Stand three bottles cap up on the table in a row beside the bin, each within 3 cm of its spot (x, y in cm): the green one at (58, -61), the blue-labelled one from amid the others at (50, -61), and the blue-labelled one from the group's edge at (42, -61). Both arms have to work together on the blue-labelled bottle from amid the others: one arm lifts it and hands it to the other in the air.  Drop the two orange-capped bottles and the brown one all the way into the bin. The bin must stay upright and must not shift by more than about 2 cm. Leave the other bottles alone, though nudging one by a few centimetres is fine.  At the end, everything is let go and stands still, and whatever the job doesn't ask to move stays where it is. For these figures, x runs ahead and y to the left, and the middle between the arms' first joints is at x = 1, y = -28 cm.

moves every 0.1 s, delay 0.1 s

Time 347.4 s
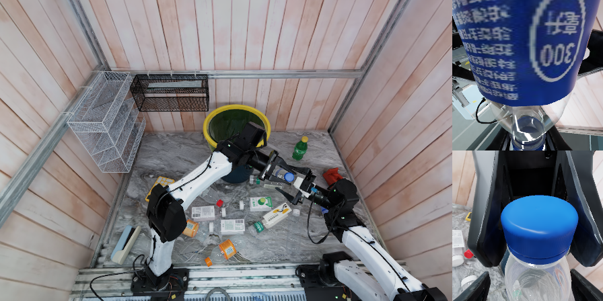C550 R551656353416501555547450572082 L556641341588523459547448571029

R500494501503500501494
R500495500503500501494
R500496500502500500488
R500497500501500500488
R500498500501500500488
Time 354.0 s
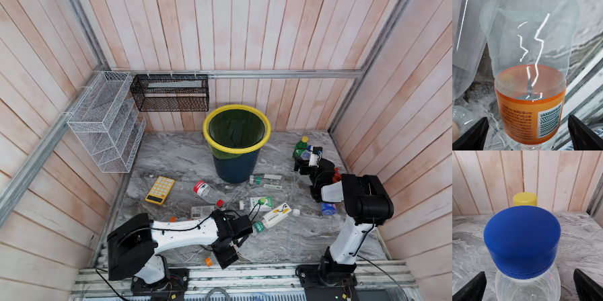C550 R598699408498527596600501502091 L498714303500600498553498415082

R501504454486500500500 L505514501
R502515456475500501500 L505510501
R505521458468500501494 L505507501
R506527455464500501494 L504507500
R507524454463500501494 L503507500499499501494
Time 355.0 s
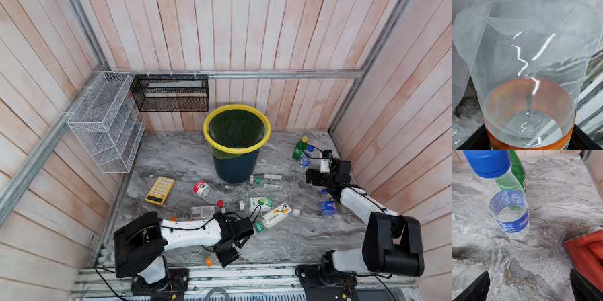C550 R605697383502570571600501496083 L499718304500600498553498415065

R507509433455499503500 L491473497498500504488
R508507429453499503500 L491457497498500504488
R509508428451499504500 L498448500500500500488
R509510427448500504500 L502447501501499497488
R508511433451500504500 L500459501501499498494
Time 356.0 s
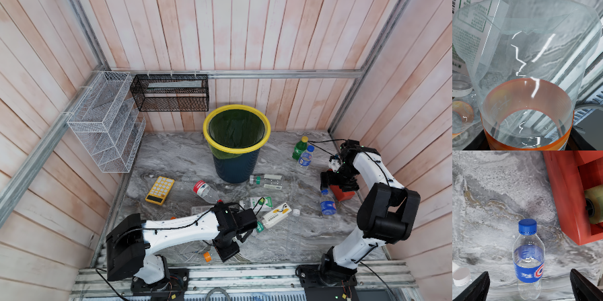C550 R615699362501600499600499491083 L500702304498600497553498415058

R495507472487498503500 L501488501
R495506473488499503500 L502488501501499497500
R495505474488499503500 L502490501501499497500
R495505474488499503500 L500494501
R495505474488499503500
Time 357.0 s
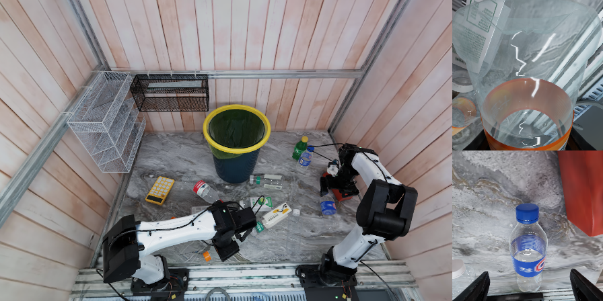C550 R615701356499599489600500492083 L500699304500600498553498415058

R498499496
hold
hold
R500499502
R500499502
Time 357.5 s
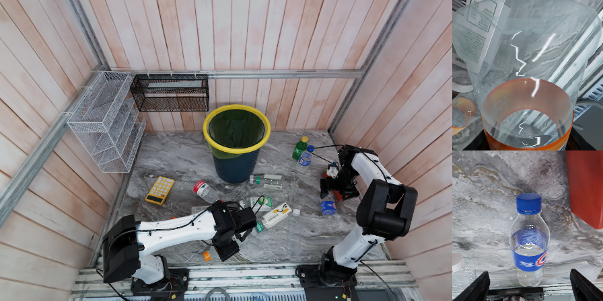C550 R614701354498599485600500492083 L500699304500600498553498415058

R501499502
R501499502
R501499502
R500499502
R500499502
R501499502
R501499502
R501499502
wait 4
R500508501502500499500 L499495504502501500500
R501515502504500499500 L499490508503501500500
R501529499504500499500 L501474521508501498500
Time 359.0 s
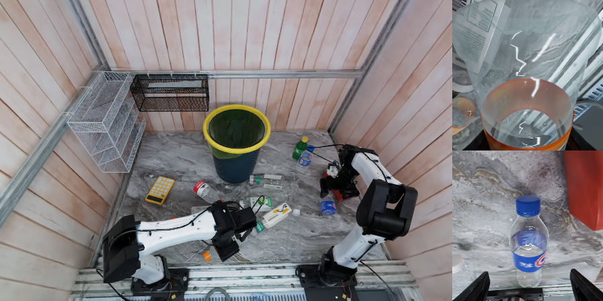C550 R615702355499599486600500492083 L500699304500600498553498415058

R500540495503500499500 L502459534513501495500
R499538494502500500500 L504443547518501492500
R500533496 L503435553520501491500
R501525497501500500500 L504432555521500491500
R500520495 L505432556522500491500
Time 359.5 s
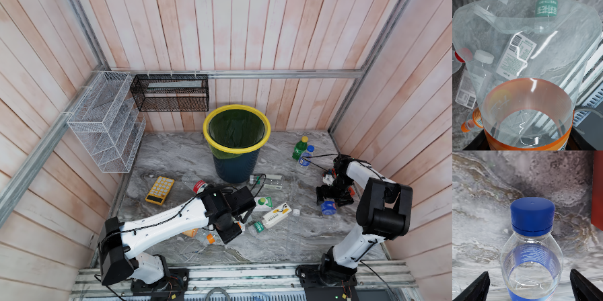C550 R614714352499599486600500493083 L503680318513598514556504417058

R500514496 L504433555522500491500
R500509496 L505435556522500492500
R500506497 L507437558522500492500
R500505496 L511438560522500492500
R499505495499500501494 L512437563524499490500
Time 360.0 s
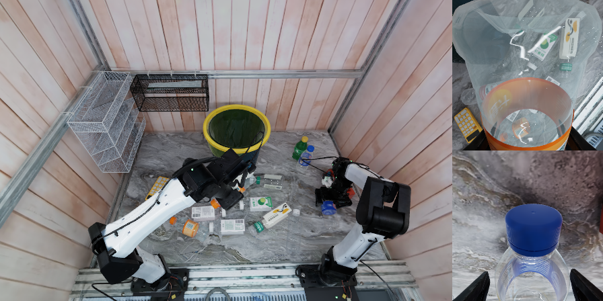C550 R614717352499599487600500493083 L506652338529587539560515422058

R499505495499500501494 L514434565526499488500
R500503497499500500488 L516431568528498485500
R500501499500500500488 L519427572530498482500
R499494498498500501488 L520426576531498479500
R498488495497500501488 L521426579531498477500
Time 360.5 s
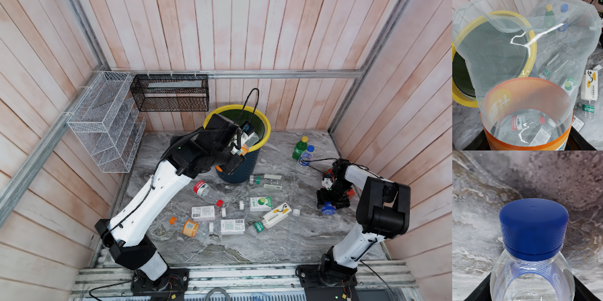C550 R614718351499599486600500493065 L509628361540567563568525431058

R497472495496500501488 L521438581529499476500
R498457497496501501488 L521449581527500475500
R500449504499501500488 L518476578519499478500
R500448506501500500488 L515496576513499480500
R499458504502500499494 L512515565506498484500
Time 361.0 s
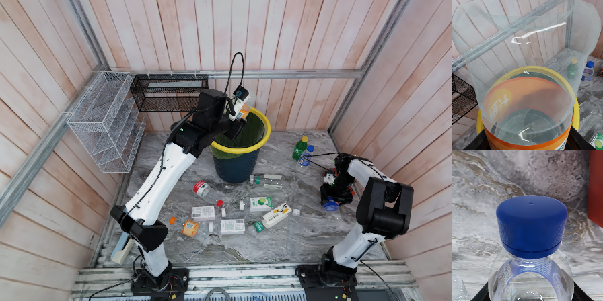C550 R614709352498599484600501493058 L512616389547540579577524441058

R498468503502500499494 L508525555502498488500
R498478499501501500494 L506517537503499491500
R499484499501501500504 L505506526504500492500
R499486500 L505493517506500493521
R498487501 L505487514507500494521
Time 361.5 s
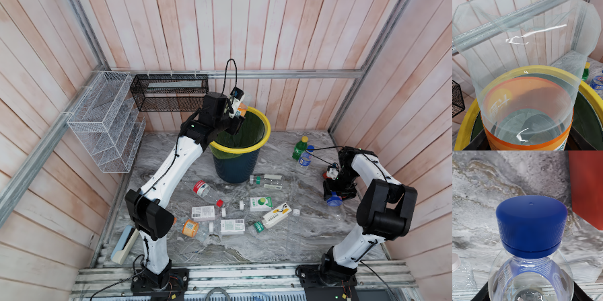C550 R615703353498599484600501493058 L512629404547541578581514443062

R498488502 L504489512507500496513
R498488502 L504491512506500497500
R499489502 L501495504504503499500
R499492500 L498500496501506502500
R499496500 L487507477497513508500
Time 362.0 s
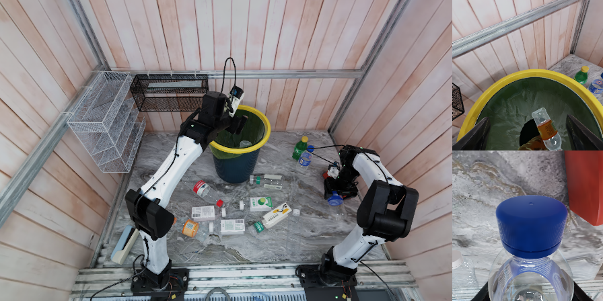C550 R615700354499599485600500492058 L512628404549539578581513443078

L477511458493518514500
L463510437492523518500
L455502424494526519500
L452507421495528521494
L453517424496528522494
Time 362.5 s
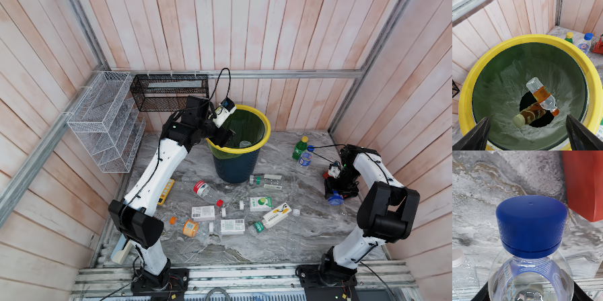C550 R615699353499599486600500492058 L500634389554556562566518427077

L456535431494528525488
L458547436493528526488
L459552441494528526488
L459552444494528525490
L459552446495528525493
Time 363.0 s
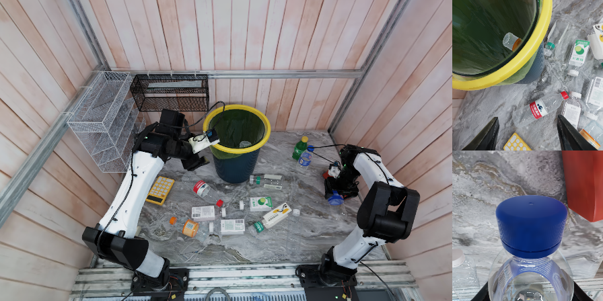C550 R615699353499599486600500492058 L481647365549577541536525410057

L458552450496528526500
L456556452495527527500
L454557455495527528500
L453559458494527529500
L453561461494527529500
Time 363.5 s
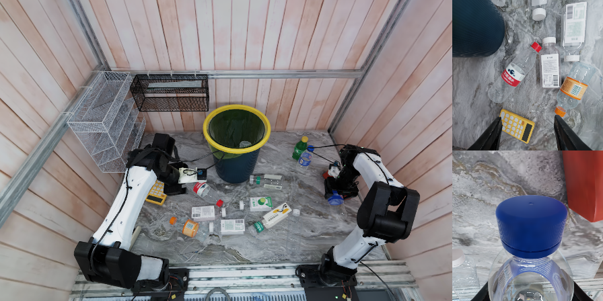C550 R615699353499599486600500492058 L465669347532593520500521402053

L457562467493525528500
L460561474494524526500
L470554484495520521500
L477547489496517516500
L485533494497511510500
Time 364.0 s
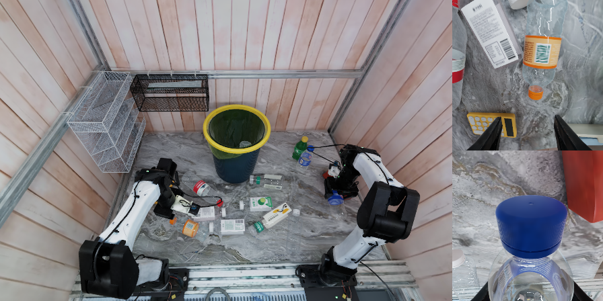C550 R615699353499599486600500492058 L452693334507600503470505405053

L490524495497507506500
L493515496497504504500
L495510495496503503500
L495507494496502503500
L496506492495502503500
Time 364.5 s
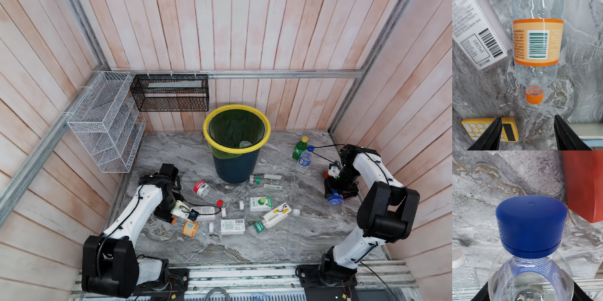C550 R615699354499599486600500492058 L450700334502600503464504407053

L496506492495502502500
L496505491495502502500
L497505491495501502500
L497503492496501502500
L498502494
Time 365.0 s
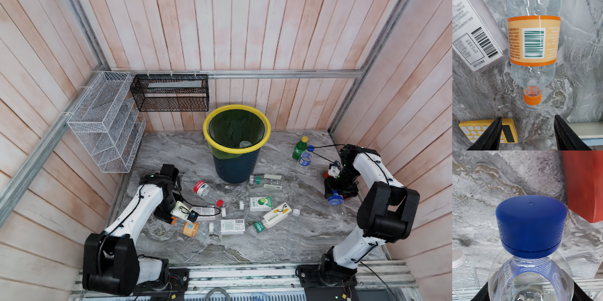C550 R615699354499599486600500492058 L450701334501600501463502407053

L499501496
L500500498
hold
hold
hold
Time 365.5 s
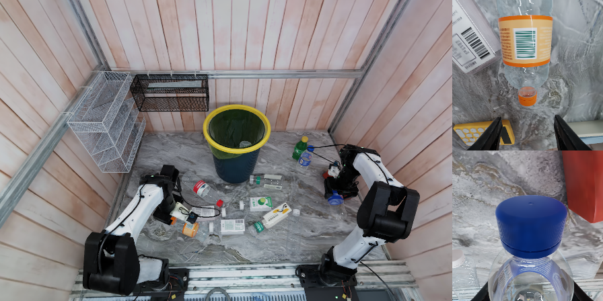C550 R615699353499599486600500492058 L449701332500600499463498407053

hold
R499495504503500500500 L497506506503501499500
R497490508506500500500 L493512512504502500500
R494476523517500500500 L491526514505501500500
R492463538528500499500 L491536516506500500500
R490451554541501499500 L494536512505500500500
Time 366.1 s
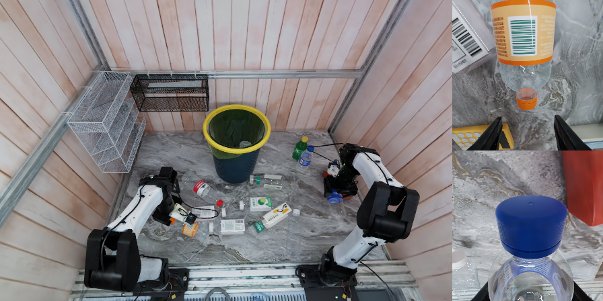C550 R614698356499600491600500493058 L447706333499600498462498407053

R489444564549501499500 L497531510504500500500
R488444568553500499500 L499521510504500499500
R488448568553500500500 L500515507503500499500
R488455563552500500500 L500508506503500499500
R489455563552500499500 L500504506503500499500
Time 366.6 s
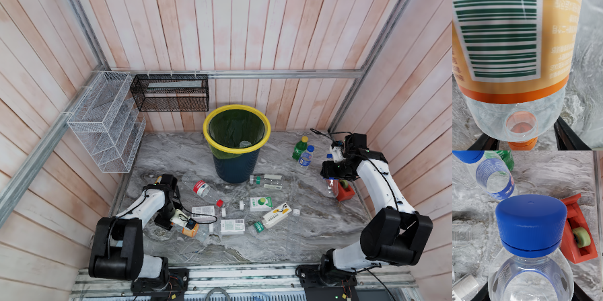C550 R609682375501591542600501494058 L446717332499600497462497408053

R489459556551499499500 L500502506
R489460551550499498500 L500501505
R491465541548499498500 L501502504502500500494
R492467535547499498500 L500502503502500500494
R493469526545499498500 L500502502501499500488
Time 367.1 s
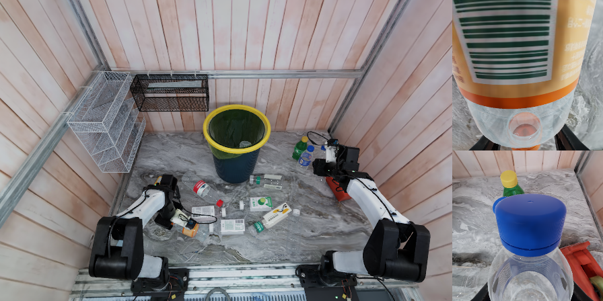C550 R604684387501565576600502497058 L446718333499600498462498408049

R493469520544499498500 L500501502501500500488
R492470514542498498500 L500494498499500500488
R493472510540498498500 L500489494497499500488
R494478508536498498500 L500473491496499500488
R494482505533498498500 L500457492496499500488
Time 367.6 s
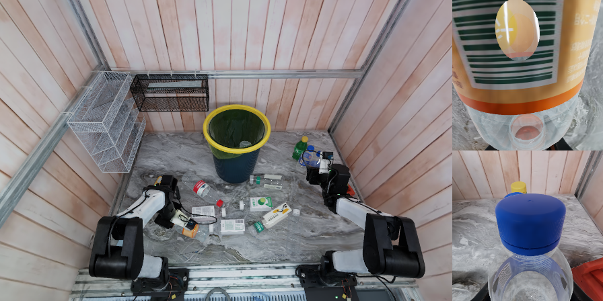C550 R601692389500540591600501499058 L446718332499600496462496408030

R494483506529498499500 L500448500500500500494
R495482506526498499500 L501448502502500500494
R497481506522499500500 L501461499502500500494
R498484504518499500500 L501472498501499500504
R498491502512499501500 L500482497
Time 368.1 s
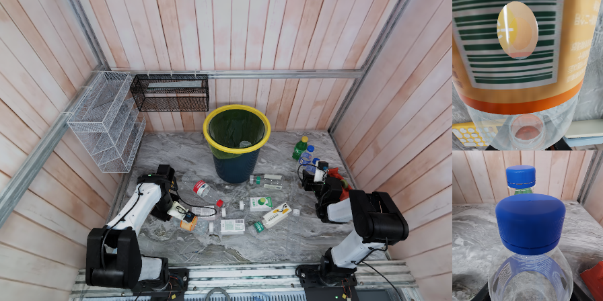C550 R600700389500527596600500501058 L446703334499600499462498408030

R498497500508499501500 L500487499
R498497498506499501500 L501490500
R498496497504499501500 L501490501
R498496496503499501500 L501490502
R498496496 L501490502
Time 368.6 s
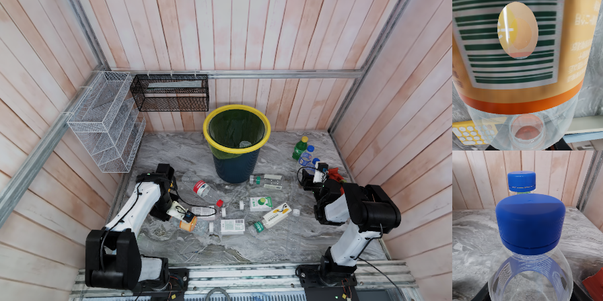C550 R600700390499521598600499501058 L446701333499600497462497408030

R498497496 L501492502
R498497496 L500495500
R498496497 L500498500
R499496499
R499497500
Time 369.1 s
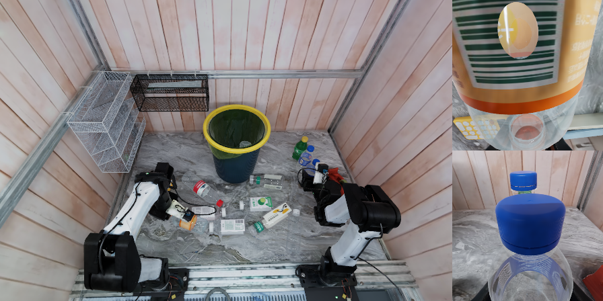C550 R599700389499520598600500501058 L446699334499600499463498407030

R500497501
R500497501
R500497501
R500497501
R500497501
R501497501
R501497501
R501497501
R500497501
R500498501
R501497501
R501498501
R500498501
R500498501
R500498501
hold
R500498500500501500534 L504495500500498497500
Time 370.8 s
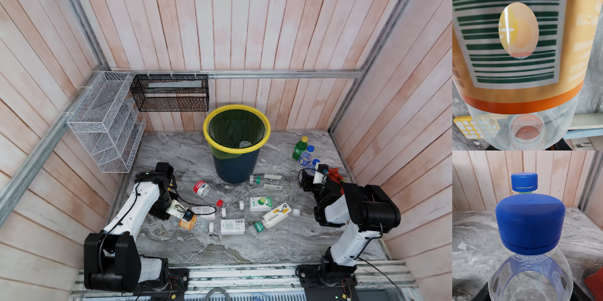C550 R599700389498519598600501502058 L446699334499600499463499407030

R501498500500501500534 L509490501500495495500
R500498500500500500521 L519476505501489489500
L529465507501484483500
R500498494 L539451514503480478500
R500497489 L545444518504477474500
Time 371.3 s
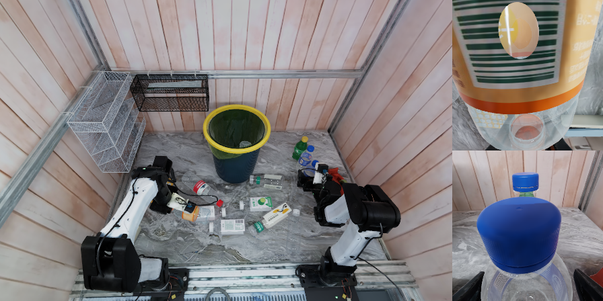C550 R599700389498519598600501502091 L449690339506600506473508404030

R501497475 L548440522504476472500
R501499462 L548442523503476471500
R501507462491500500500 L548443526502477471500
R500515469483500501500 L547443528502477471500
R501513475481500501500 L546443532502477471500
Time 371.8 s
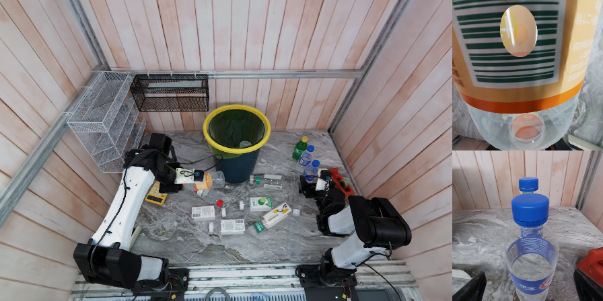C550 R598696379498519598600501502091 L464665351530592526504526403030

R500517474479500501500 L544444535503478471500
R500515475480500501500 L545445541503478471500
R500511477482500501500 L547444547504478470500
R501506483485500501500 L549446555504477471500
R501501487489500500500 L550448559504476471500
